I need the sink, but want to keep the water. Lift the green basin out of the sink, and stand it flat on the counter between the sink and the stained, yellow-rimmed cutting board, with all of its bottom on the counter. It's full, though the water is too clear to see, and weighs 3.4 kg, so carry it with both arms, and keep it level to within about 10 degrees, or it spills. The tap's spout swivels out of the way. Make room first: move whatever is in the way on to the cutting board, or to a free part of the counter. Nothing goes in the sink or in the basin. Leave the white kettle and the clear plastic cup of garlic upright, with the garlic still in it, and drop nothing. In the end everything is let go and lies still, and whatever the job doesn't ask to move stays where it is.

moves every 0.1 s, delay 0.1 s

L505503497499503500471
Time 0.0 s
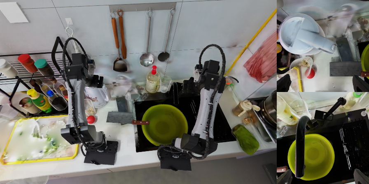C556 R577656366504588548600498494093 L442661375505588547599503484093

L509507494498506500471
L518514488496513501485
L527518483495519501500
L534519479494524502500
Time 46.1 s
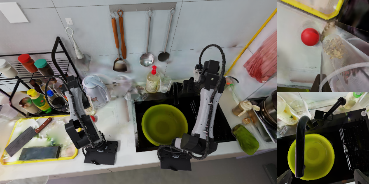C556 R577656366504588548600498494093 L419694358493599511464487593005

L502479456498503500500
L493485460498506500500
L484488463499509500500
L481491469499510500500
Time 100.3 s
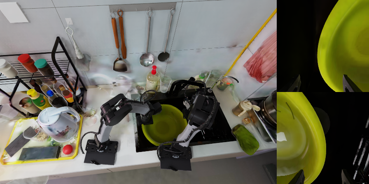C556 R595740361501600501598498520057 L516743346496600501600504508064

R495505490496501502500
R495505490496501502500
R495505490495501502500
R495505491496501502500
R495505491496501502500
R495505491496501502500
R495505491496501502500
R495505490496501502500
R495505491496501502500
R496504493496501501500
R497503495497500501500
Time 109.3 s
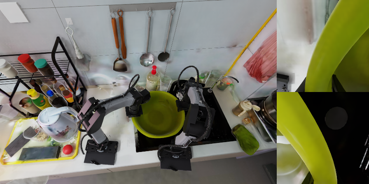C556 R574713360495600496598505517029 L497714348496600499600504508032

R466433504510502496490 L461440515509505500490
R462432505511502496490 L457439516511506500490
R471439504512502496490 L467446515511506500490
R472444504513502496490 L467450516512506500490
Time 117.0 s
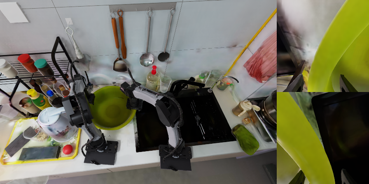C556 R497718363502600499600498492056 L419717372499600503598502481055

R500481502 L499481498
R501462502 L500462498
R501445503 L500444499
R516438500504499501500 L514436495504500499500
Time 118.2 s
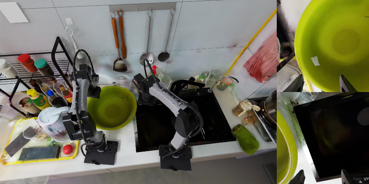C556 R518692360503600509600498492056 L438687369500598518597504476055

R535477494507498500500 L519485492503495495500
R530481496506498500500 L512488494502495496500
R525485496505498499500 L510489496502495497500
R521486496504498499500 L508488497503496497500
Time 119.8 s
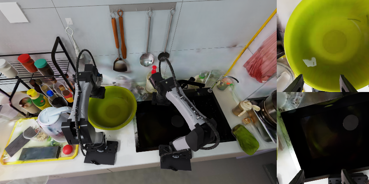C556 R535684357503598519600498493056 L446683366503598522598501479055

R505493499 L501495499
R505493499 L500497499
R504493499 L500498500
R502495499
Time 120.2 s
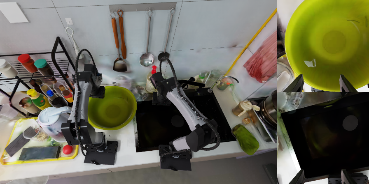C556 R536683357503598520600499493056 L446682366503597523598501480055

R501498500
hold
hold
hold
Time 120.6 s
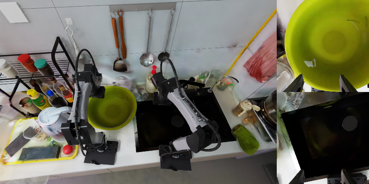C556 R536682357503598520600499493056 L446682366503597523598501480055

hold
hold
hold
hold
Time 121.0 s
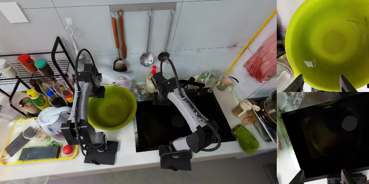C556 R536682357503598520600499493056 L446681366503597523598501481055

hold
hold
hold
hold
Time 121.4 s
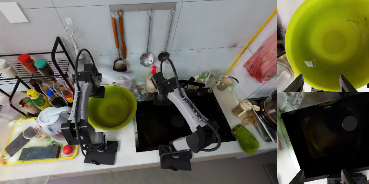C556 R536682357503598520600499493056 L446681366503597523598501481055

hold
hold
hold
hold
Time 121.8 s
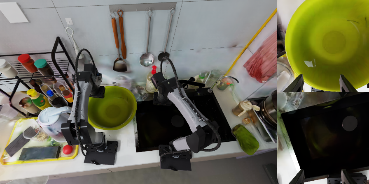C556 R536682357503598520600499493056 L446681366503597523598501481055

hold
hold
hold
hold
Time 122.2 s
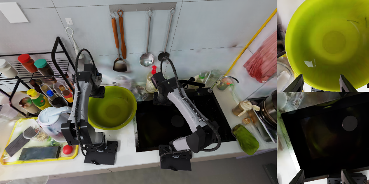C556 R536682357503598520600499493056 L446681366503597523598501481055

done
